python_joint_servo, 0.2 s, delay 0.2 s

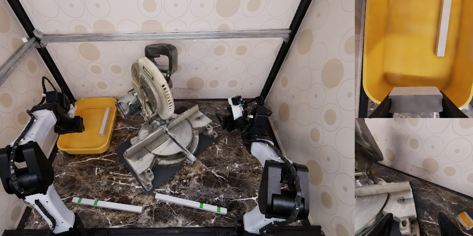R joints -9 89 53 17 -38 -12, 455 -273 218, 83 49 -26, 50 -86 -1, 61. L joints 14 107 91 -52 1 7, 429 404 145, 37 6 -93, 12 -99 -1, 58. Camera -129 -65 882, 64 0 -77, -1 -100 -1
right.servo_j([-0.155, 1.560, 0.917, 0.302, -0.658, -0.209])
right.gripper.move(0.061)
left.servo_j([0.239, 1.863, 1.588, -0.910, 0.023, 0.116])
left.gripper.move(0.058)

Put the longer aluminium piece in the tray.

right.gripper.move(0.062)
left.servo_j([0.328, 2.054, 1.613, -0.742, 0.107, 0.289])
left.gripper.move(0.017)
